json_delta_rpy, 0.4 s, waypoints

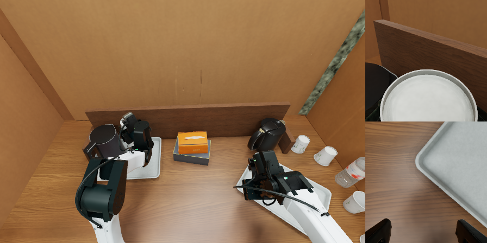R 220 -227 152, 32 0 -95, 1 -100 1, 54. L 525 297 209, 76 64 -12, 65 -76 5, 59. Camera -43 31 820, 69 0 -73, -2 -100 -2

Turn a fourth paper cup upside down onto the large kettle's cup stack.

{"right": {"position": {"x": 0.1, "y": 0.0, "z": 0.1}, "grip": 0.61}, "left": {"position": {"x": 3.6, "y": -1.3, "z": -42.4}, "rotation": {"roll": 0.9, "pitch": 4.7, "yaw": 0.1}, "grip": 0.55}}
